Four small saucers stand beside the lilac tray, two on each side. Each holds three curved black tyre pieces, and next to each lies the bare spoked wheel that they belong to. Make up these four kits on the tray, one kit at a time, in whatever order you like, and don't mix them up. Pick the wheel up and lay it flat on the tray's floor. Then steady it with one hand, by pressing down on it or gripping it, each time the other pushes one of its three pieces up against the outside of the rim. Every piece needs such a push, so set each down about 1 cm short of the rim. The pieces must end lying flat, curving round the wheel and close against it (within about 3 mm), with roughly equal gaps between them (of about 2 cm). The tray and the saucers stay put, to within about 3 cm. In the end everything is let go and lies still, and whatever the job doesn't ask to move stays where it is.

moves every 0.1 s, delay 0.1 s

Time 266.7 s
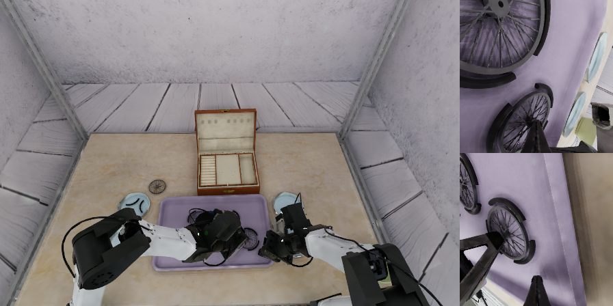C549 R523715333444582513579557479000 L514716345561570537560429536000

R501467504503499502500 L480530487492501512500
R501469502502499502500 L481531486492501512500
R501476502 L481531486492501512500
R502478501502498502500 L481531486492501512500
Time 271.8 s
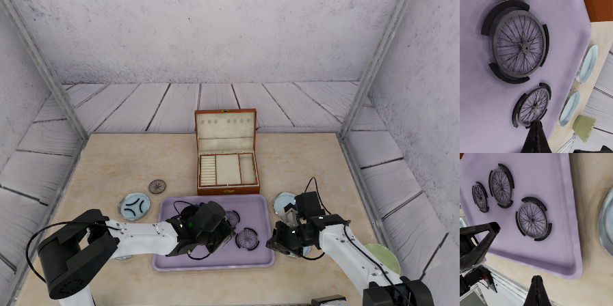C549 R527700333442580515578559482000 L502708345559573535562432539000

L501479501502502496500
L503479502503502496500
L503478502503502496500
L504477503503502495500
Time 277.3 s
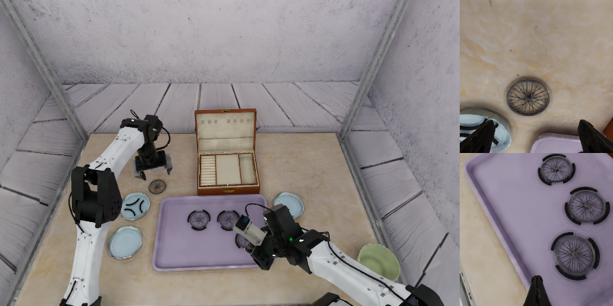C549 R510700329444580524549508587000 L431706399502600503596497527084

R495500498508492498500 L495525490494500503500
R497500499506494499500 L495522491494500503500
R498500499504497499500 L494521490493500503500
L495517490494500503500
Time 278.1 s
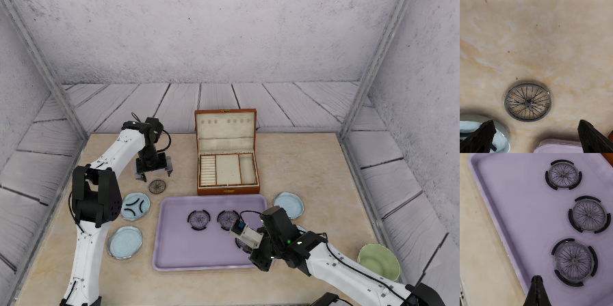C549 R509700329444579525542501591000 L431709399502600502596498527084

L496513493495500503500
L497508495497500502500
L498502497
L499498498
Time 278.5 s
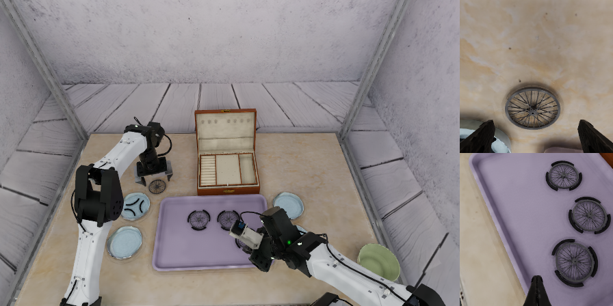C549 R509700329444579526542500591000 L430713397499600498596501527084

L500496499
L500496500
L500496500
L500496500
L501497501
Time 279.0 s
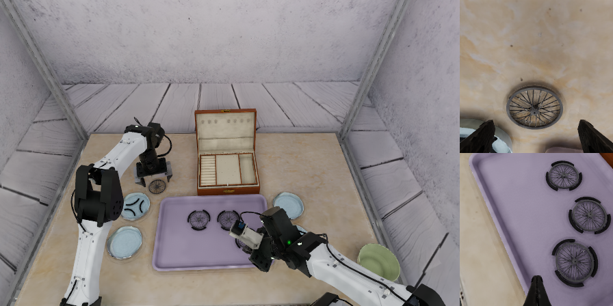C549 R509700329444579526542500591000 L430713397499600497596502527084

L501497501
L501497502
L501497502
L501497502
L501497502
L501497502
L501497501
L501498501
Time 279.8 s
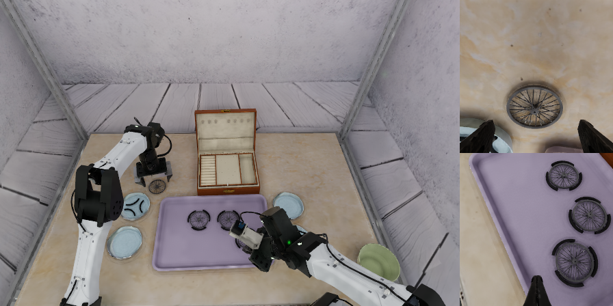C549 R509700329444579526542500591000 L430713397499600498596502527084

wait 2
R497500499504494498500 L499502499
R493500498509488496500 L498507497
R490500498514483494500 L498512497
R489501499517481493500 L498515498
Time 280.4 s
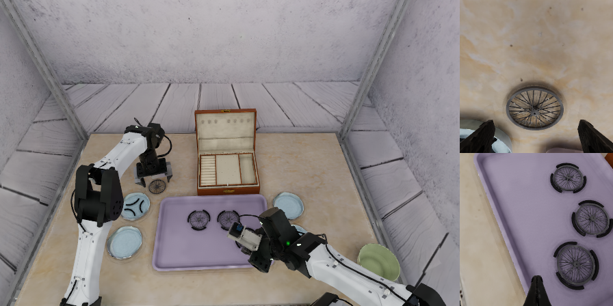C549 R507700328444579525536496593000 L430715396499600497596502527084

R489502500518480493500 L499513502
R489503501518480492500 L499513503
R489503502518480492500 L499513502502500499500
R489504502519480491500 L499513500500500500500
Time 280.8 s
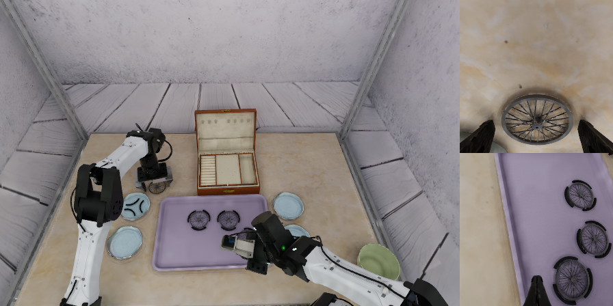C549 R504700326443578526515479597000 L429719395498600496596502527084

R492506503519481491500 L499513499
R495509503519481491500 L498513498
R498510504519481491500 L498513498
R499510504519480491500 L498513498
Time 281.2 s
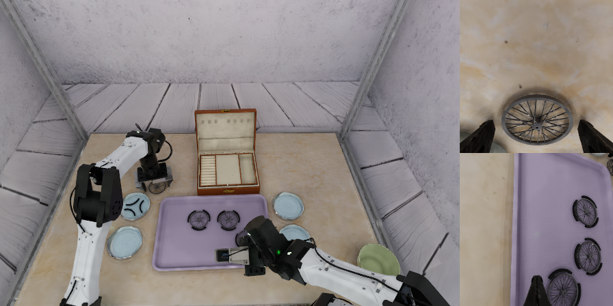C549 R501702325444578528494462592000 L429719395499600497596502527084

R498507504519479491500 L498513498
R498505504519479491500 L498514498
R498503504514485494500 L498513498499499500474
R499502503509491496500 L498513498499499500474
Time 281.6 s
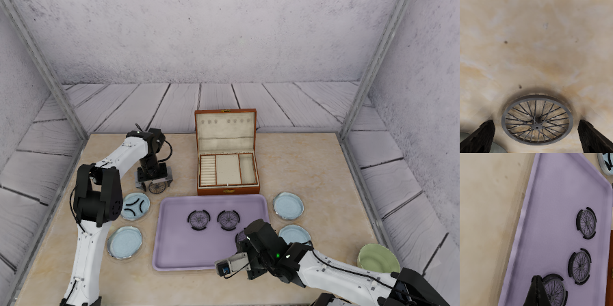C549 R501704326444577530473448581000 L430719395499600497596502526078

R499502502505495497500 L497511497498499501486
R500502502503497498500 L498509496498499501495
R500502501 L498501498499500500495
R500502501 L498494500500500500495
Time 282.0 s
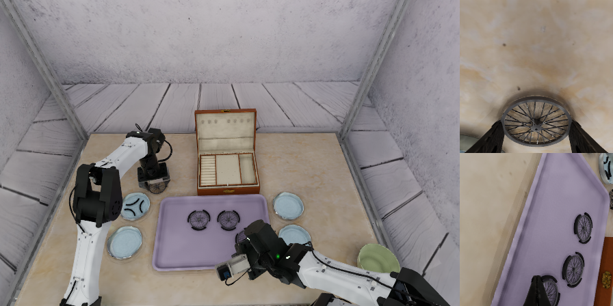C549 R501704326444576532467444576000 L430719396499600498596501526064

R501502501 L498482500500499500505
L498471501
L501464497501492500500
L503463491500485500500
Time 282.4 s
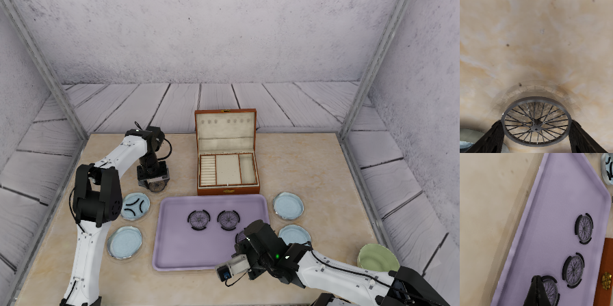C549 R501705326444577532466444576000 L430716396499600499596501527064

L509469475499480500500
L516470465500478500500
L518474465501480500500
L523479468503481500500
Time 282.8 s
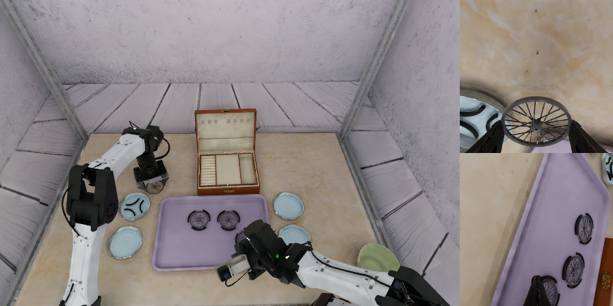C549 R501705326444577532466444576000 L431710388499600495590503543064

L523486470504481499500
L521491466503480500500
L522490465504480499500
L523489467505480499500
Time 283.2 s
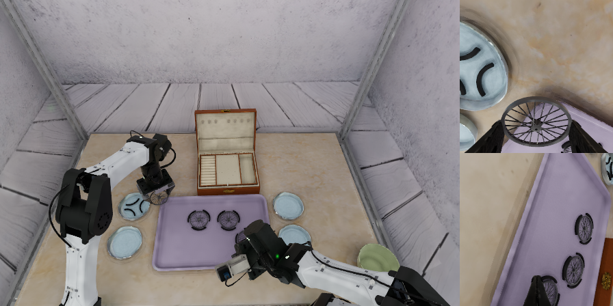C549 R501705326444577532466444576000 L437708376498600494582505556064

L523489467505479499500
L523489468504479499500
L523491466504478499500
L522492465503479499500
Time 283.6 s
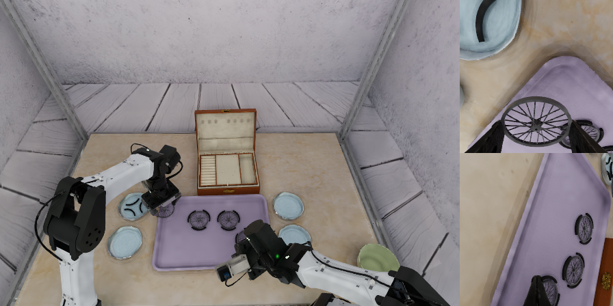C549 R501705326444577532466444576000 L445707364499600496572504569064

L522494463503478499500
L521494465503479499500
L519495467502479499500
L514495477502483499500
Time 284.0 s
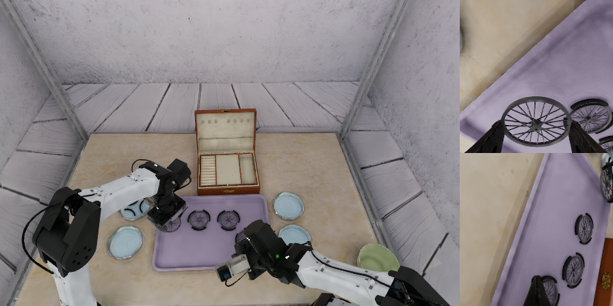C549 R501705326444577532466444576000 L452707351499600496559503580064

L511500482502483499500
L508505486502484500500
L506507486501485500500
L506505489501487500500
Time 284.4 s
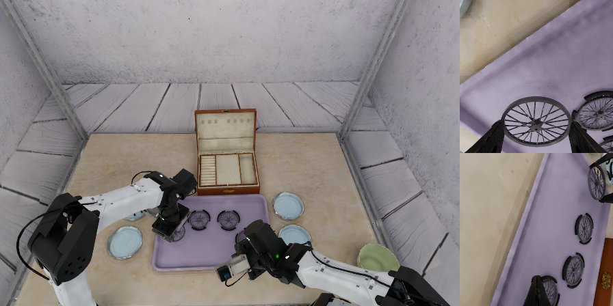C549 R501705326444577532466444576000 L455709345499600497547503588064

L506503491502489499500
L504499495502492499500
L502500497502491499500
L502500499501489499500
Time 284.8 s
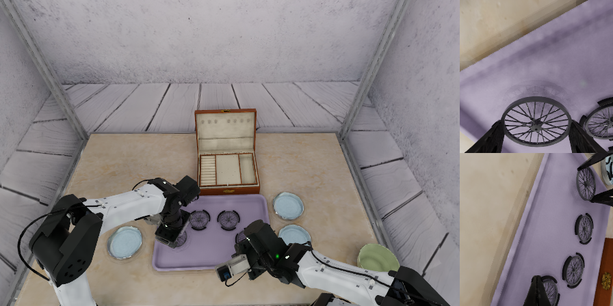C549 R501705326444577532466444576000 L457712342500600497539503592064

L501503498501488500500
L501504497501488500500
L500505496500489500500
L500503496500492501500
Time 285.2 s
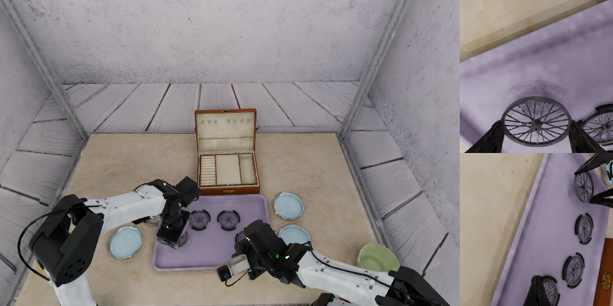C549 R501705326444577532466444576000 L457713343501600499529501596064

L500500497500495501500
L500499497
L499499497
L499499497
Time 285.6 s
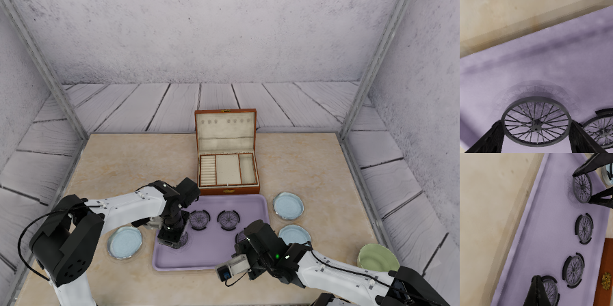C549 R501705326444577532466444576000 L457714343501600499525500597064

L499499497
L499499497
L498499497
L498499498
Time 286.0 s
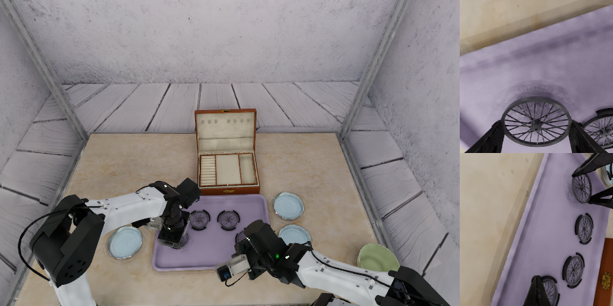C549 R501705326444577532466444576000 L458714343501600499524500597064

L498500498
hold
hold
hold
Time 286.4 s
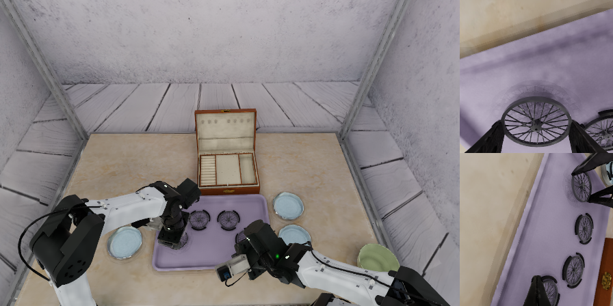C549 R501705326444577532466444576000 L457714342500600499524501597064

L501504500
L502508500
L502511500
L503513501
L503511502
L503510502
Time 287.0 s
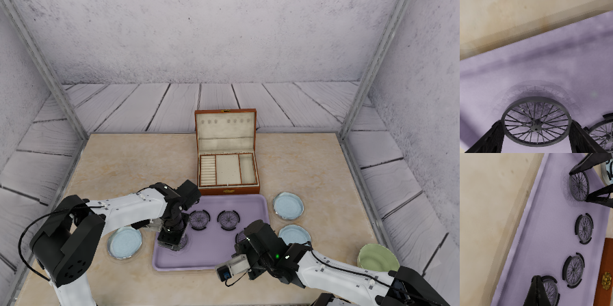C549 R501705326444577532466444576000 L457715341500600499524501597064

L502509502
L502508502
L502508502
L502508502
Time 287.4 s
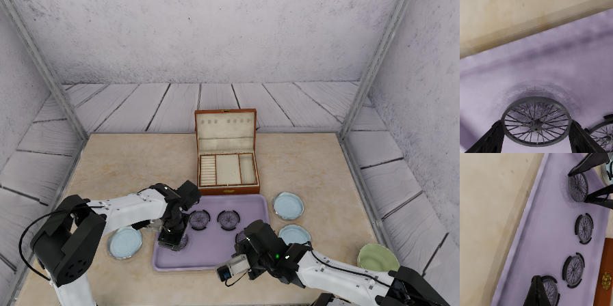C549 R501705326444577532466444576000 L457715342500600499524501597064

L502508501499501500517
L501506501500501499517
L503493503501501498511
L505481505503501497500
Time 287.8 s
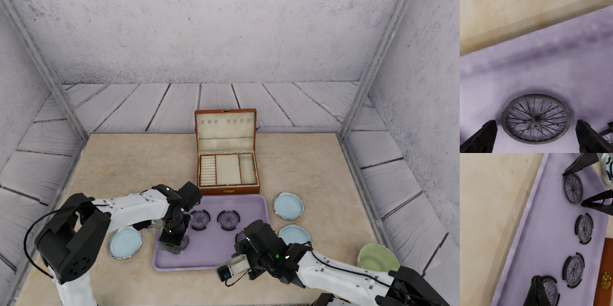C549 R501705326444577532466444576000 L457718342500600498524502597079

L503477502501501498500
L501474500500500499500
L496470502500502499500
L492468503500504499500
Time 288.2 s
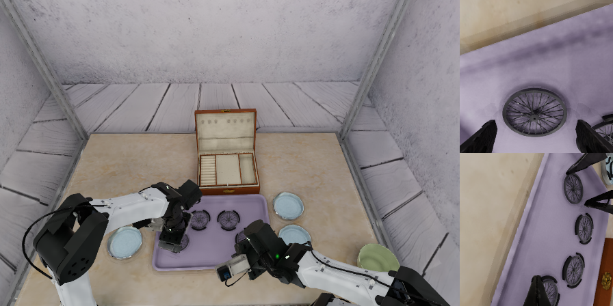C549 R501705326444577532466444576000 L458715342500600498524502597080

L482469511500506499500
L471472518500506499500
L472477517500506499500
L471483517500507499460
